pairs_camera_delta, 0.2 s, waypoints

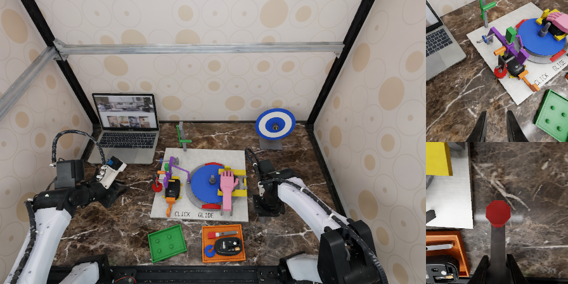R 184 260 822, -2 64 76, 100 1 2, 23. L -307 153 772, 44 3 90, 79 47 -40, 24. Camera 879, 0 -65 -76

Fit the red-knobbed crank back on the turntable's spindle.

R: position x=-33 y=-46 z=-21 rotation rx=+5.1 ry=-13.4 rz=-8.8 grip=-23 | L: position x=+0 y=+0 z=+0 rotation rx=-0.1 ry=-0.1 rz=+0.0 grip=+1
